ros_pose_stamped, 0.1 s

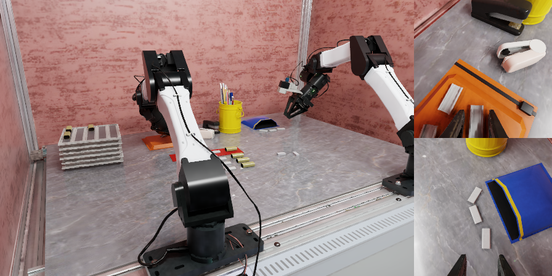R 520 -323 66, 25 58 -77, 92 -39 1, 36. L 592 125 26, 38 -66 -65, -87 -50 1, 29. Camera -370 485 360, 85 -42 -32, -44 -90 0
right_pose: {position: {x: 0.5205, y: -0.3227, z: 0.0656}, orientation: {x: -0.784, y: -0.523, z: -0.283, w: 0.181}}
right_gripper: {position: 0.0357}
left_pose: {position: {x: 0.5920, y: 0.1255, z: 0.0264}, orientation: {x: 0.788, y: -0.453, z: 0.361, w: 0.211}}
left_gripper: {position: 0.0287}

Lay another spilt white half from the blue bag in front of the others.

right_pose: {position: {x: 0.5174, y: -0.3220, z: 0.0656}, orientation: {x: -0.784, y: -0.521, z: -0.281, w: 0.188}}
right_gripper: {position: 0.0362}
left_pose: {position: {x: 0.5930, y: 0.1249, z: 0.0271}, orientation: {x: 0.787, y: -0.454, z: 0.362, w: 0.210}}
left_gripper: {position: 0.0301}
